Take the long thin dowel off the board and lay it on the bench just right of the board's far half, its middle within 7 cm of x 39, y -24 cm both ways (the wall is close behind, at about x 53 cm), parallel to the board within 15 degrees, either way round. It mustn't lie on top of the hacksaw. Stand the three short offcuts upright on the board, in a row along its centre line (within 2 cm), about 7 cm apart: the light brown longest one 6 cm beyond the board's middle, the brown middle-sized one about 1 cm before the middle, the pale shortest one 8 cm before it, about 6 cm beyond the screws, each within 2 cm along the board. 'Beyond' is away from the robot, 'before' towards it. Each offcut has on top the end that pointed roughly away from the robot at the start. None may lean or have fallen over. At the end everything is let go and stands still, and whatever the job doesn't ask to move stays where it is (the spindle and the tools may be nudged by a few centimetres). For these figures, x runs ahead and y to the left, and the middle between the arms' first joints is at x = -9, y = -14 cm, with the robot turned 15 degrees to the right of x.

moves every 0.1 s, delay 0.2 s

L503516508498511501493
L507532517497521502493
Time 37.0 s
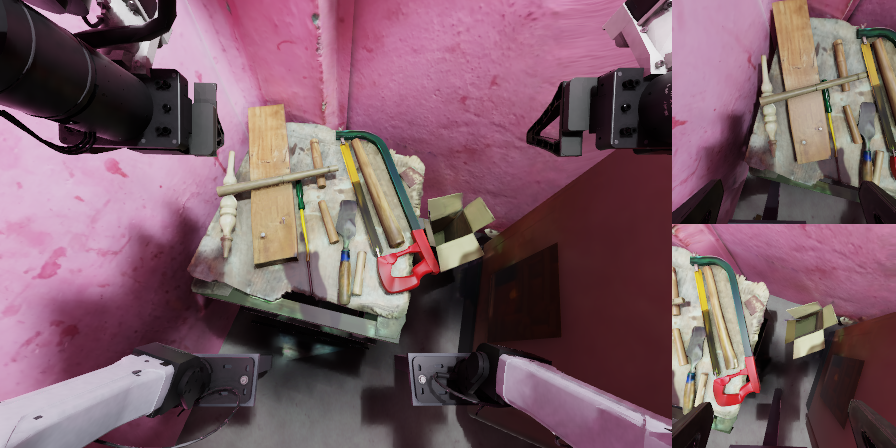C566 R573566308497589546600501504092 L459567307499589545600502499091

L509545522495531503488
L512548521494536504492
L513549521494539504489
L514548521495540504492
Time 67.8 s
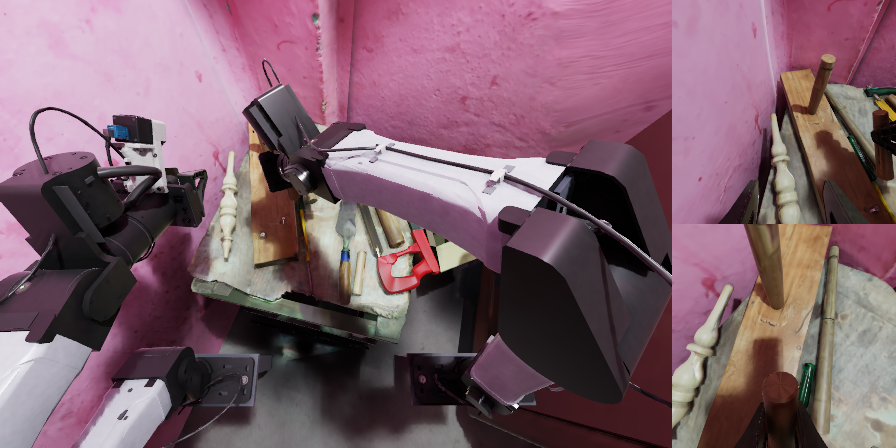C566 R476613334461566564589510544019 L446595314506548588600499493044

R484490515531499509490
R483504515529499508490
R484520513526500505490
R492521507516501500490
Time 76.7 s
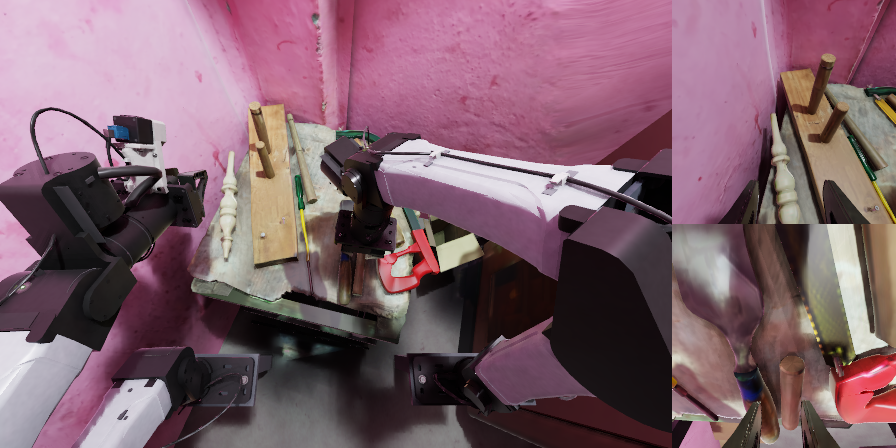C566 R517635292495599486599503485028 L446595314506548587600499493044

R507522488495500495500
R507520488495500495500
R507517489495500496500
R507517489495500496500
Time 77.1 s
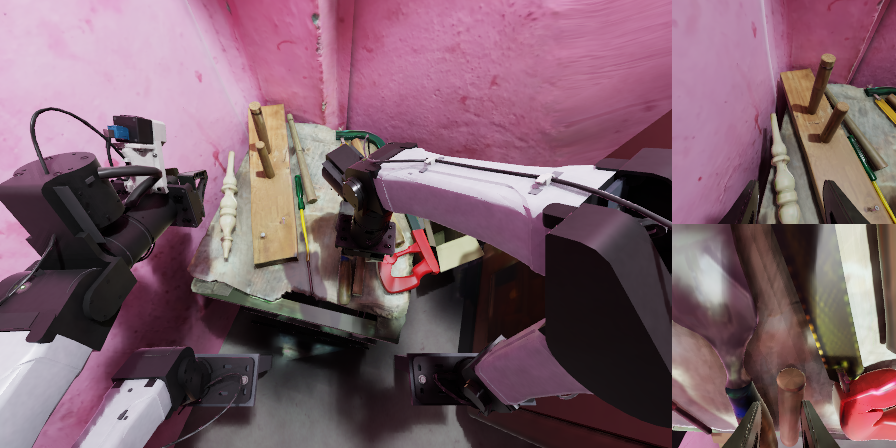C566 R517637292495599486599503485028 L446595314506548587600499493044

R507517488495500496500
R507517488495500495500
R506513490496500496500
R504507495
R501502498
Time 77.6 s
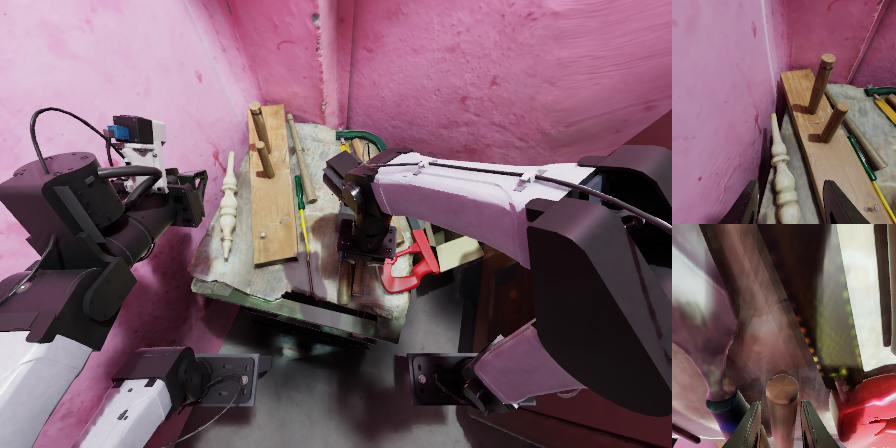C566 R519640289498598482599499485028 L446595314506548587600499493044

hold
hold
hold
R500500500500500500472
R500500499500500500471
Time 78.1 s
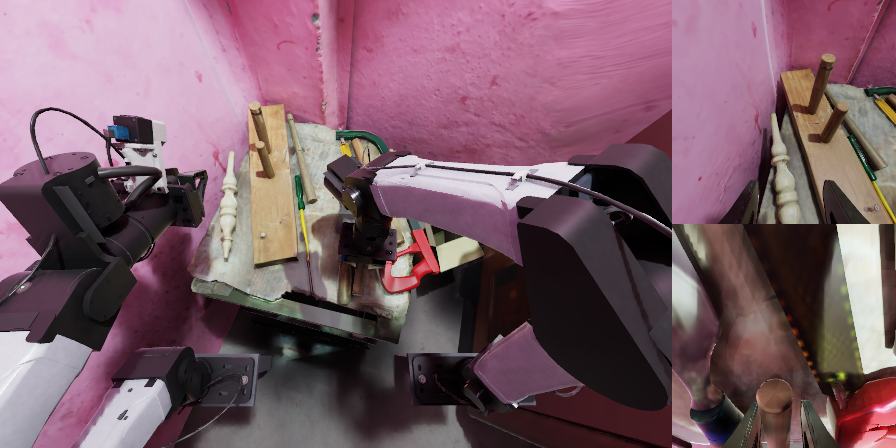C566 R519641289498598482599499485028 L446595314506548587600499493044

R500500500500500500481
R500500500500500500481
R500500500500500500482
R500498500
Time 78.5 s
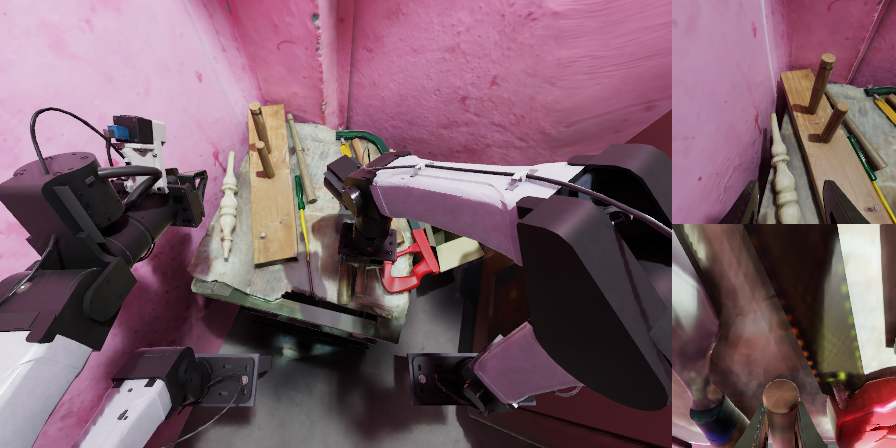C566 R519641289498598481599499485019 L446595314506548587600499493044

R500496500
R501480500
R501463500
R489450512510498504490
R473441528522495509490
R466446533530492510490
R466454533533491508490
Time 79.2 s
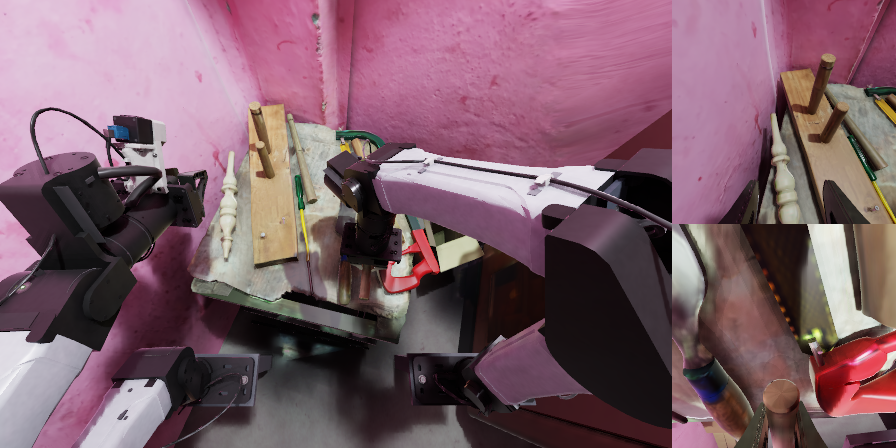C566 R518632288498599484599499487019 L446595314506548587600499493044

R467459534535491507490
R468459535535492506490
R470457535536492506490
R471457535536492505490
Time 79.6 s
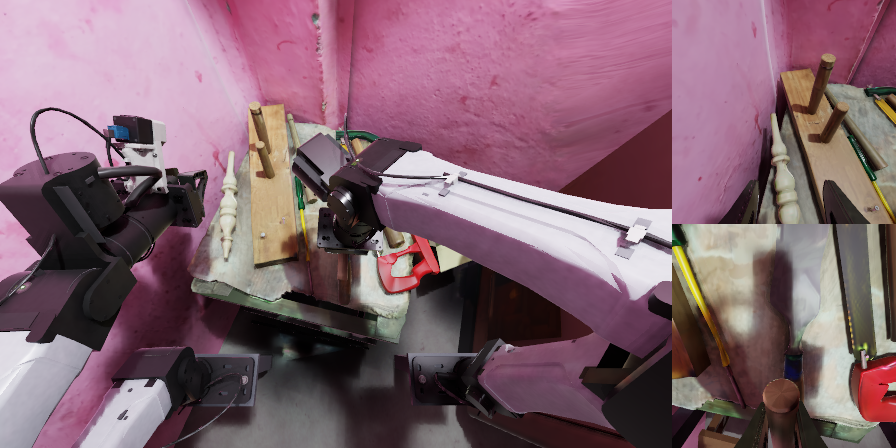C566 R505622296489598515599511501019 L446595314506548587600499493044

R473458533536491505490
R476461531536491503490
R479467528535491501490
R480471527535491500490
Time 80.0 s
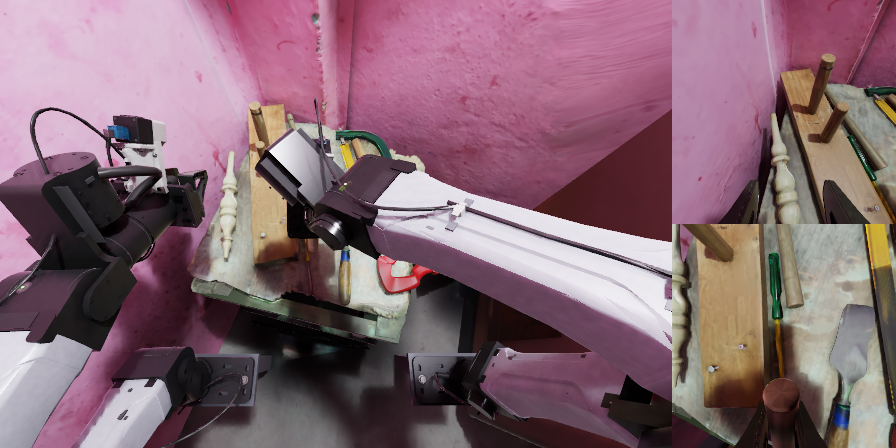C566 R490611307473582551596520518019 L446595314506548587600499493044

R481479526535491500490
R481486526534492499490
R482499524533492496490
R480513523532492494490
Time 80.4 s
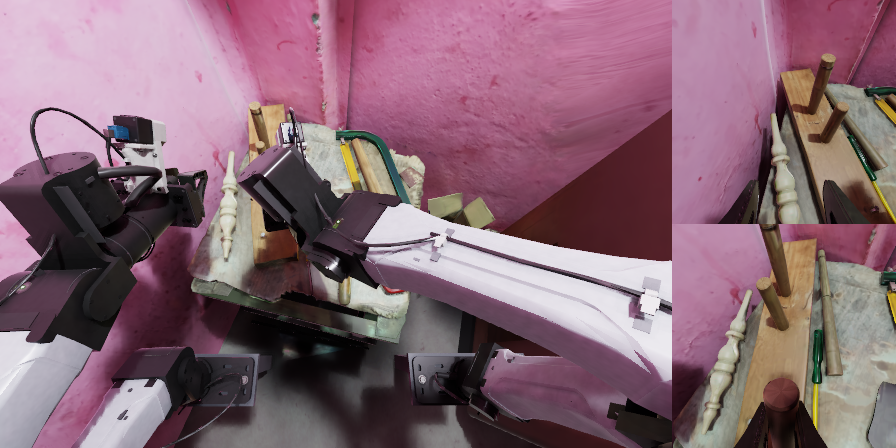C566 R480604315460557572591522534019 L446595314506548587600499493044

R481524522531492492490
R479527521531493492490
R489521514520495490490
R499515507510498488490
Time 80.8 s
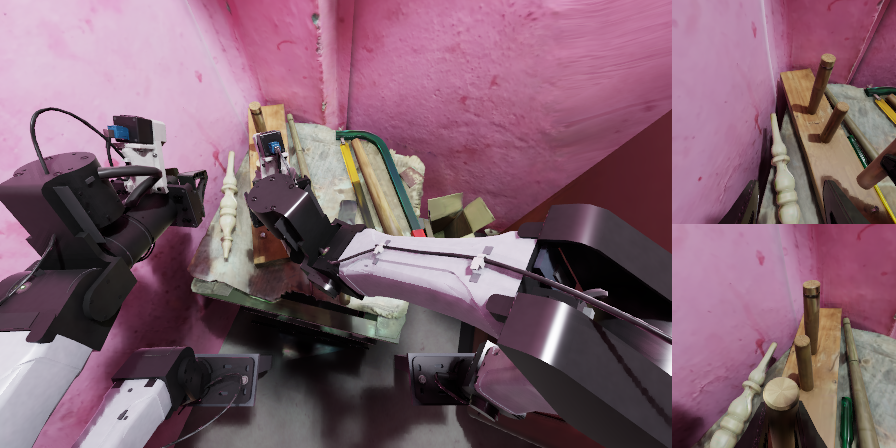C566 R469607323449523583586515548018 L446595314506548587600499493044

R502499504506500492490
R501492504505500497490
R502493504503501498490
R502493504503501498490
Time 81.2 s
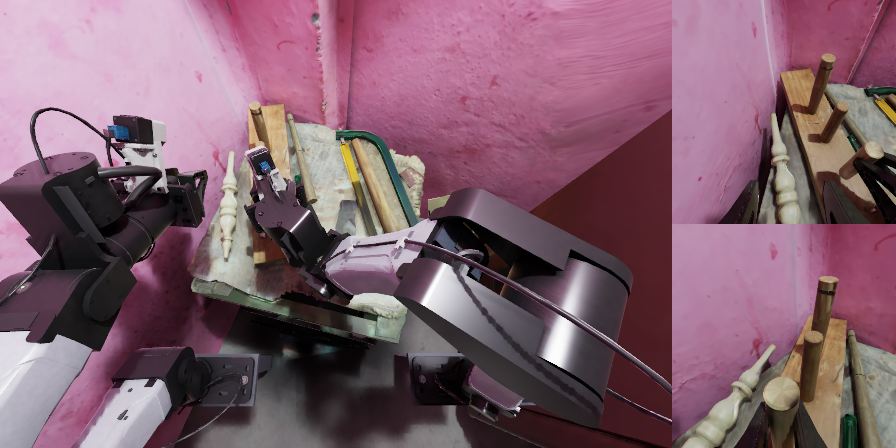C566 R468612323449522583586503551018 L446595314506548587600499493044

R501494503
R500494503
R500494502
R500494502
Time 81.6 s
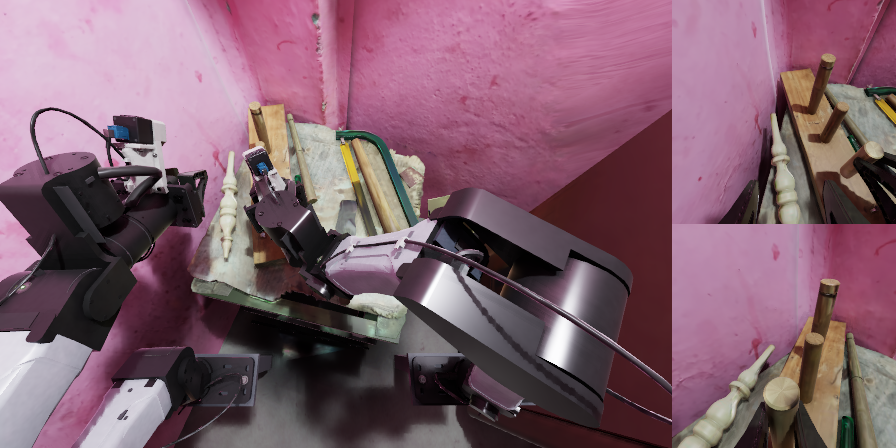C566 R468612323449522583586501552018 L446595314506548587600499493044

R500494502
R499494501
R499494501
R499495501
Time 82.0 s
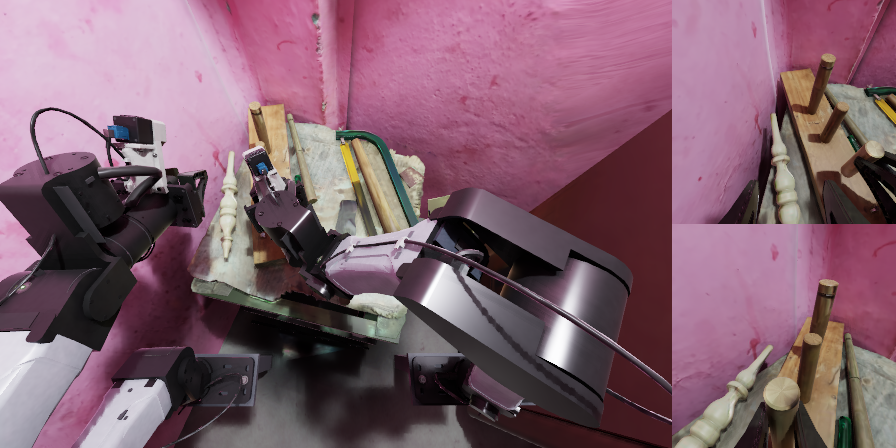C566 R469612324450522584586500551018 L446595314506548587600499493044

R499495501
R498495501
R499495501
R499496501
R500497500
R500497500
R500498500
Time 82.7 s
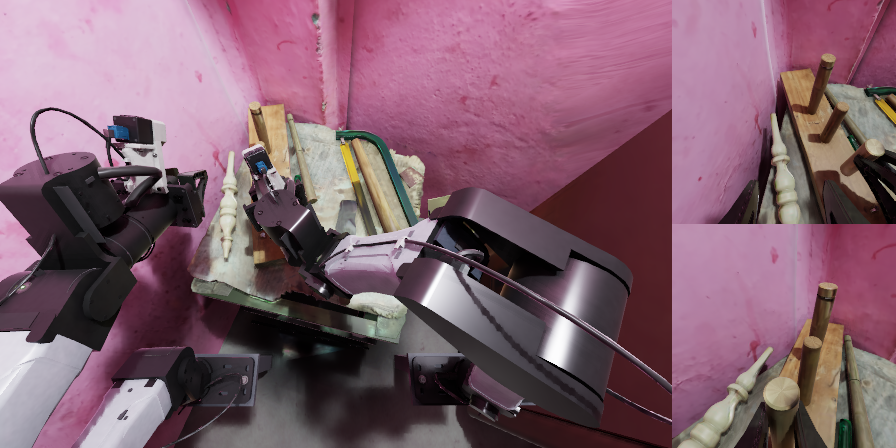C566 R468611324450521584586500551018 L446595314506548587600499493044

hold
hold
hold
R500509499
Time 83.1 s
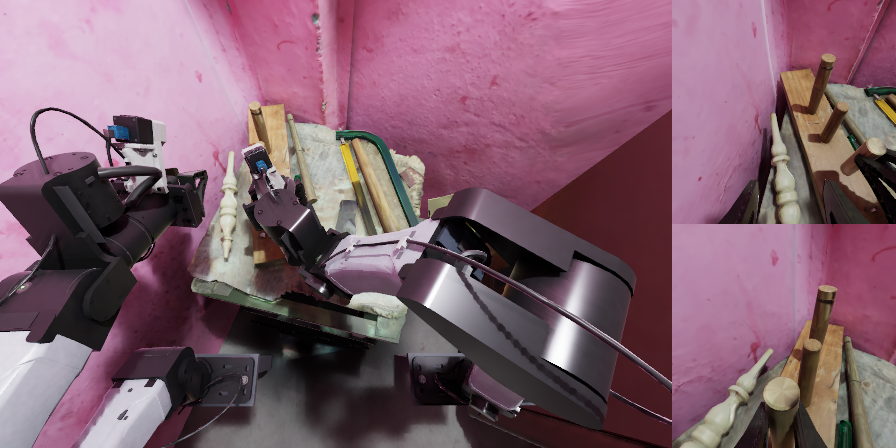C566 R468611324450521584586500551018 L446595314506548587600499493044

R500518499
R501524498
R502537497497500497490
R504541496496500495490
R505539496496500495490
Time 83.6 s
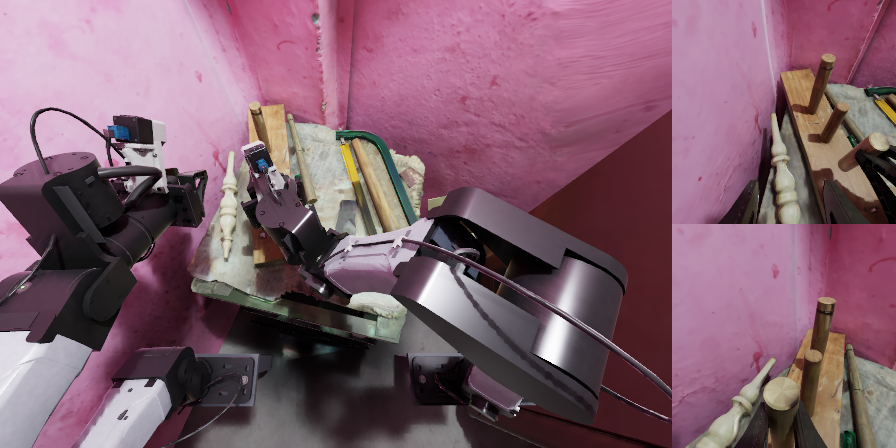C566 R467610324449516585586503551018 L446595314506548587600499493044

R505533495496500495490
R506532495496500495490
R506529495496500495490
R506529495496500495490
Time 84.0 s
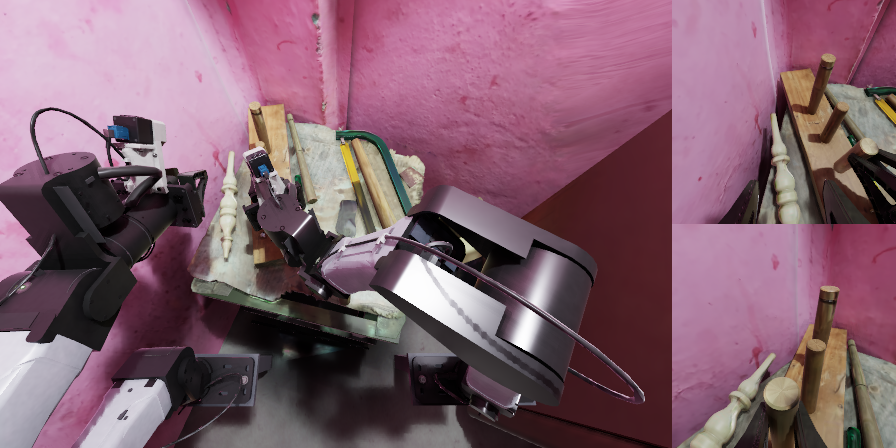C566 R467612325449516585586503551018 L446595314506548587600499493044

R506529495496500495490
R506529495496500495490
R505525495496500496490
R503514497498500498490
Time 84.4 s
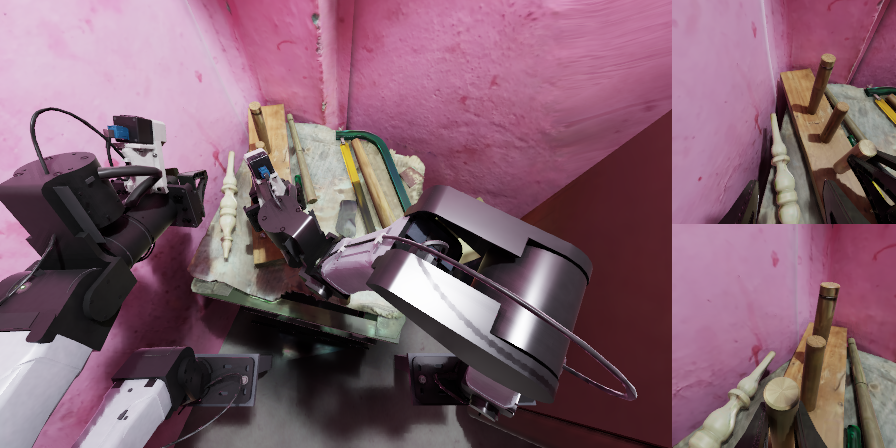C566 R468617324450519584586501551018 L446595314506548587600499493044

R501505499
hold
R501502499
hold
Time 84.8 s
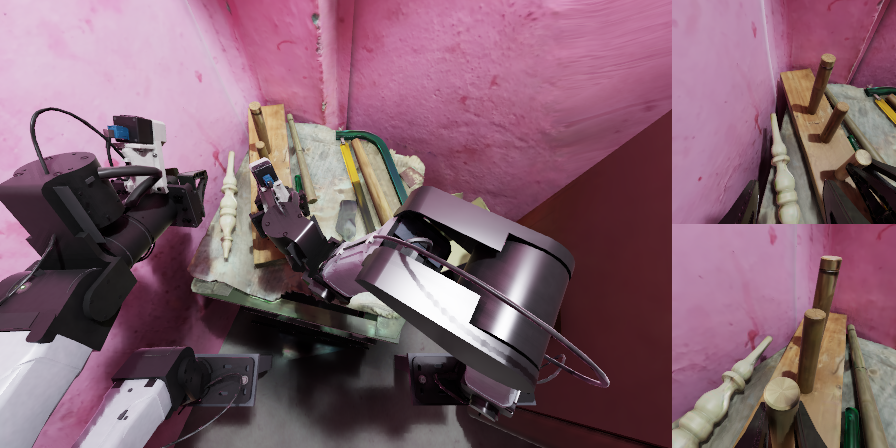C566 R469619324450521584586501551018 L446595314506548587600499493044

hold
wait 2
R500499500500500500514
hold
R500499500500500500507
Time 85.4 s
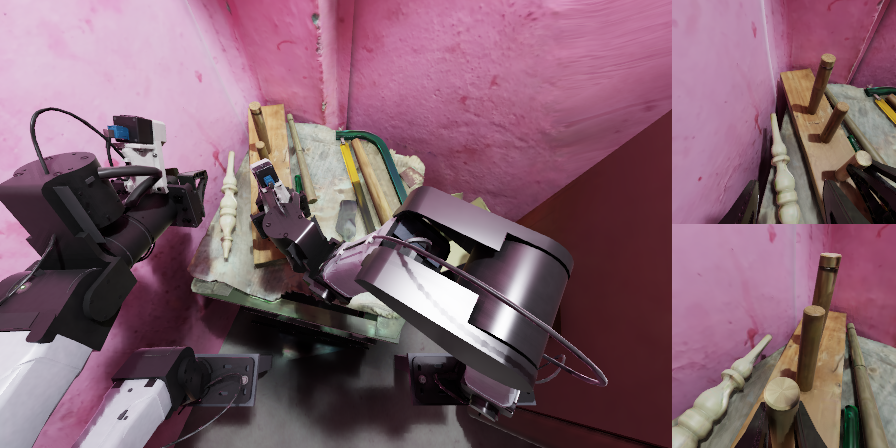C566 R469619323450521584586501551025 L446595314506548587600499493044

hold
R500499500500500500504
R500499500500500500505
R500498500500500500511
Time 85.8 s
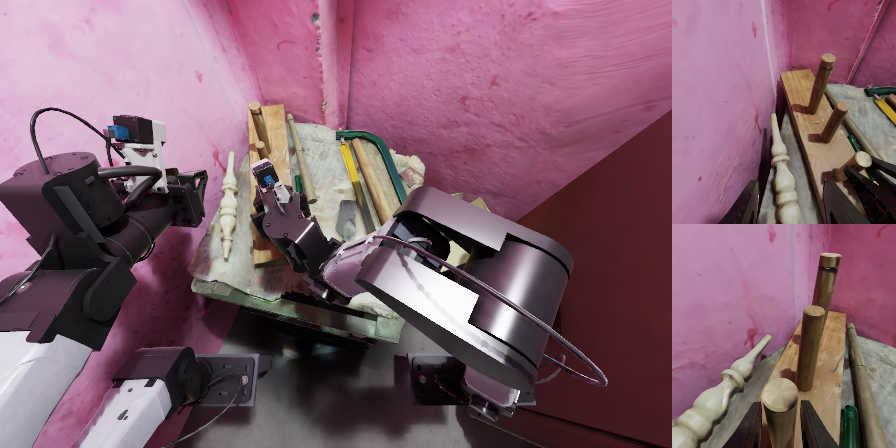C566 R469619323450521584586501551030 L446595314506548587600499493044

R500498501500500500508
R507493488500500500507
R514488476
R522476469
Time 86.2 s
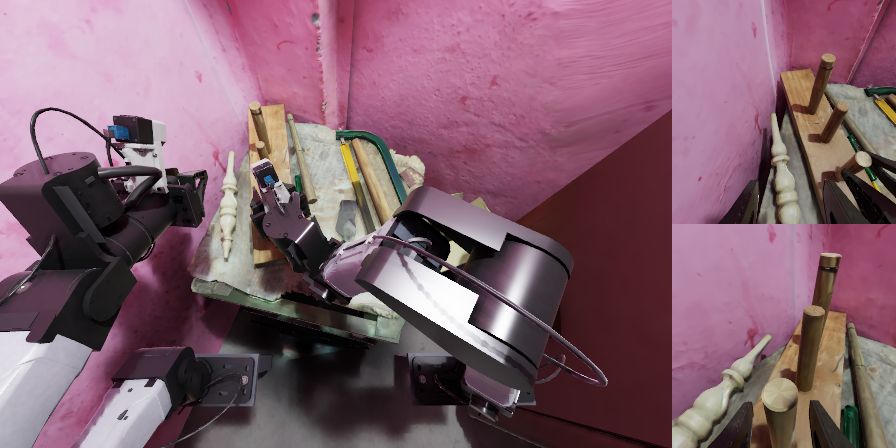C566 R471621322451523584586500551041 L446595314506548587600499493044

R522462467502500503500
R528452472502501504500
R533448475502501503500
R523460486502501504500
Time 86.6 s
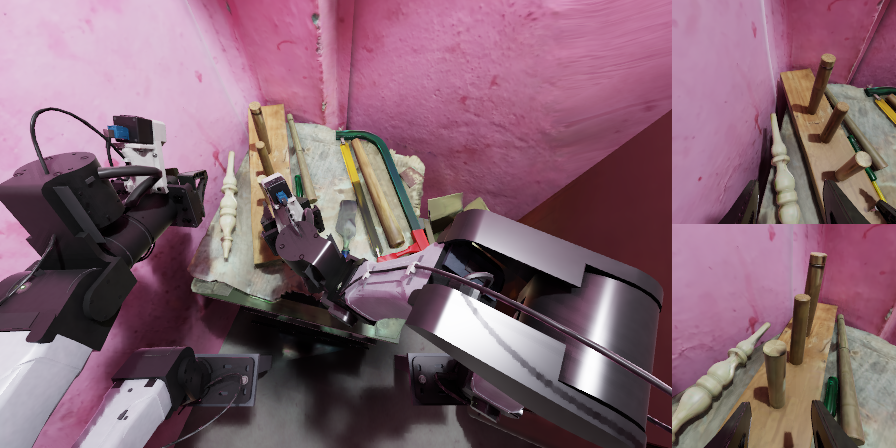C566 R478614312451524583586499551042 L446595314506548587600499493044

R510474493503500505500
R501494497
R500500497
R499497498
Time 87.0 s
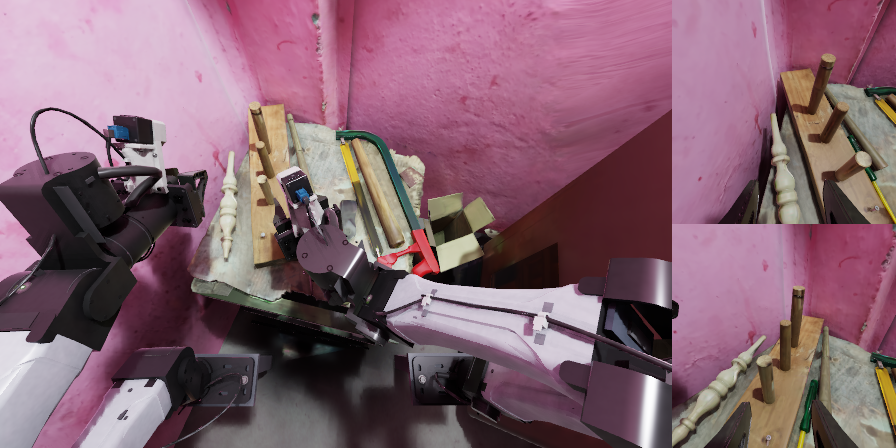C566 R484605309451521584587501550042 L446595314506548587600499493044

R499497498
R499497499
R499497499
R499497499
R499497499
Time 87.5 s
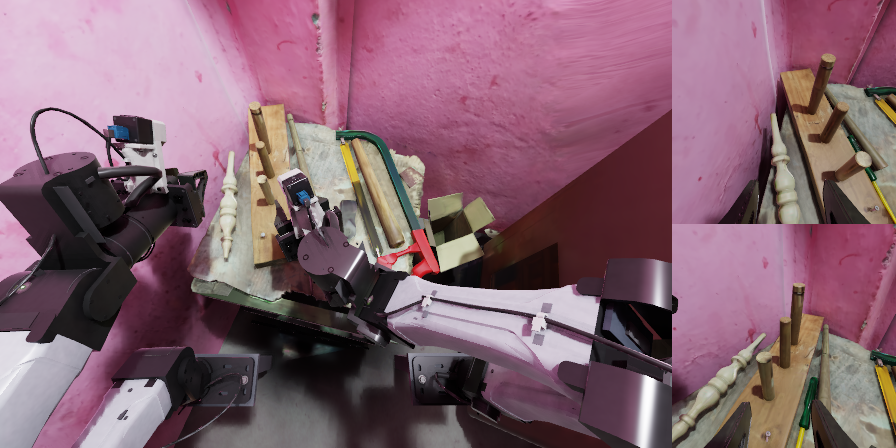C566 R484605308451521584586501550042 L446595314506548587600499493044

R500498500
R500498500
R500498500
hold
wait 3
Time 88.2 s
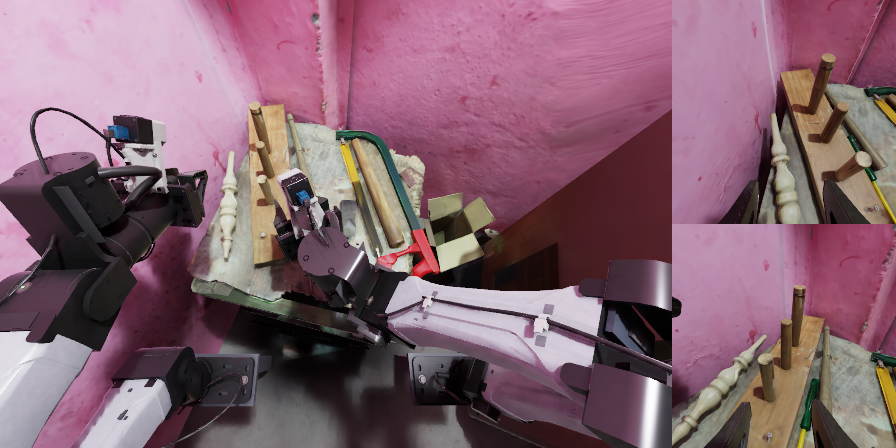C566 R484604308450521584586501551042 L446595314506548587600499493044

hold
hold
hold
hold
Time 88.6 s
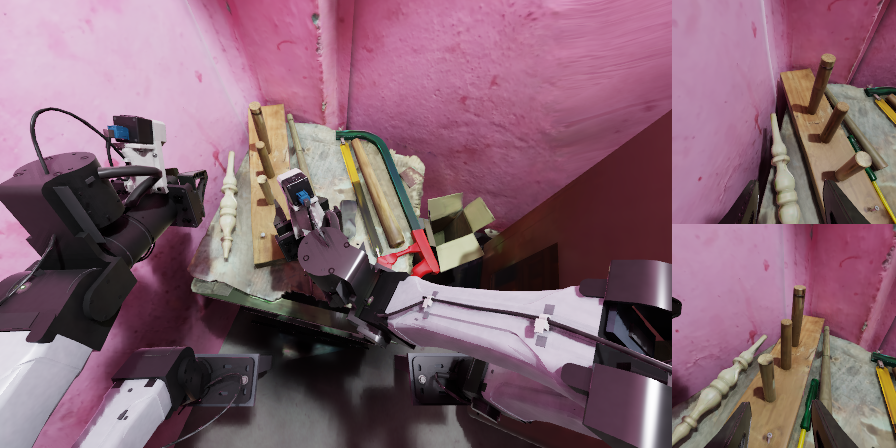C566 R484604308450521584586501551042 L446595314506548587600499493044

hold
hold
hold
hold
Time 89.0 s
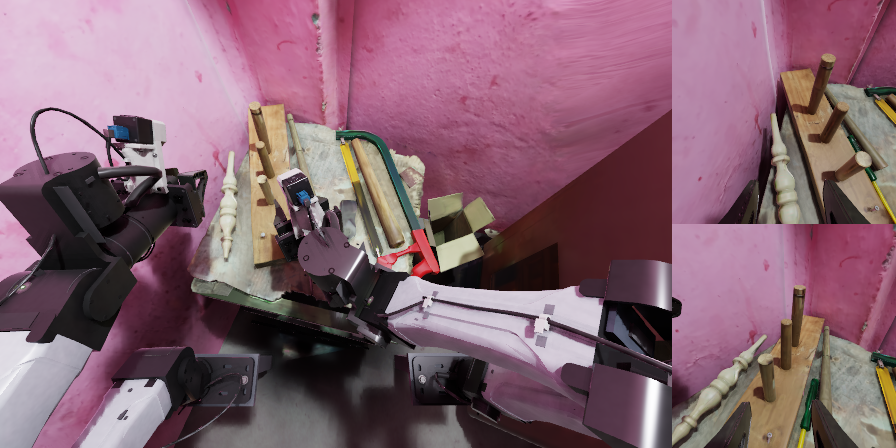C566 R484604308450521584586501551042 L446595314506548587600499493044

hold
hold
hold
hold
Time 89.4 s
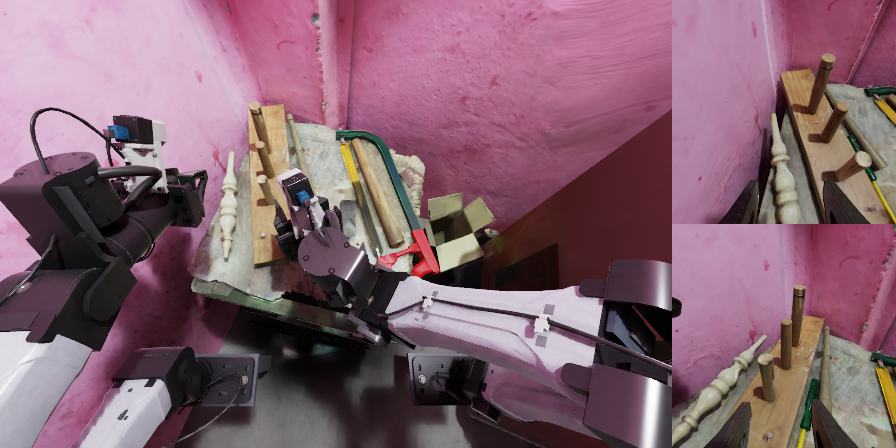C566 R484604308450521584586501551042 L446595314506548587600499493044

done
